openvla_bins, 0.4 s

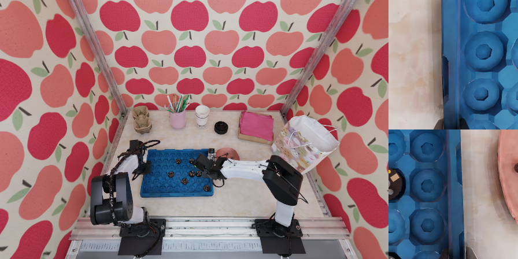R 89 224 910, 1 19 98, 100 1 -1, 13. L -269 225 905, -4 43 90, 100 1 3, 13. Camera 875, 0 -63 -78

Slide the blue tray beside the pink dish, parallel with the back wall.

129 128 128 128 127 128 71 128 128 128 128 128 128 72
